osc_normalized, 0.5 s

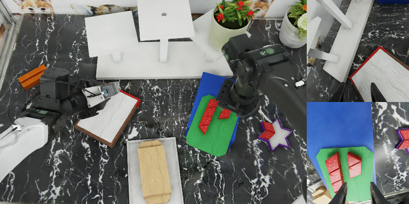R 307 -193 136, 4 2 -100, -44 -90 -4, 37. L 372 163 108, 61 -52 -59, -79 -34 -51, 39. Camera -17 6 836, 44 1 -90, 2 -100 -1

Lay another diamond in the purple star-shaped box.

[0.011, 0.042, -0.070, 0.001, -0.003, 0.019, 0.16, 0.000, 0.000, 0.000, 0.000, 0.000, 0.000, 0.13]
